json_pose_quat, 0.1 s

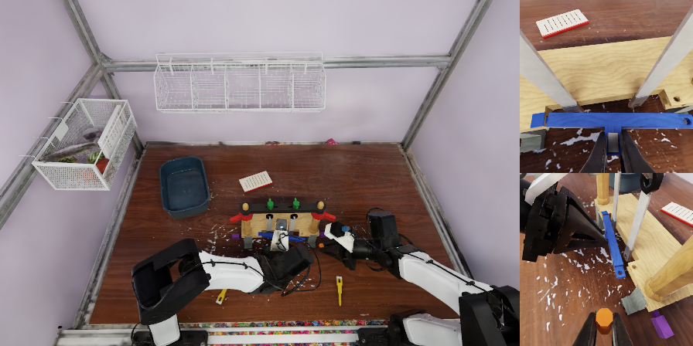R 235 -131 91, 28 82 -50, 95 -32 0, 12. L 262 -4 65, 80 -13 -59, -15 -99 1, 14. Camera -121 63 886, 63 -1 -78, -1 -100 0
{"right": {"position": [0.235, -0.131, 0.091], "rotation": [0.290, -0.705, -0.504, -0.406], "gripper": 0.012}, "left": {"position": [0.262, -0.004, 0.065], "rotation": [0.041, 0.888, -0.064, 0.453], "gripper": 0.014}}

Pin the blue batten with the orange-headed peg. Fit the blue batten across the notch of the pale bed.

{"right": {"gripper": 0.000}, "left": {"position": [0.264, 0.000, 0.065], "rotation": [0.036, 0.889, -0.056, 0.454], "gripper": 0.000}}
